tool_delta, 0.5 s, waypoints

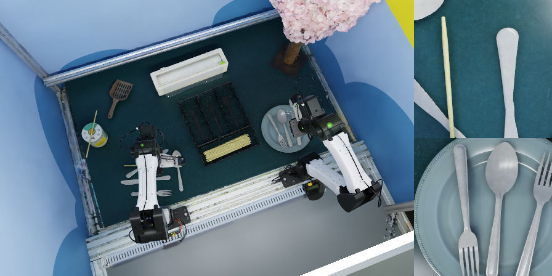R 339 1175 424, -13 92 37, 94 0 33, 22. L -198 1243 276, -1 100 0, 4 0 -100, 15. Camera 1364, 0 95 30, 100 0 0

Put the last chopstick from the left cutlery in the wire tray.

R500500500500500500501 L480467589500498501499
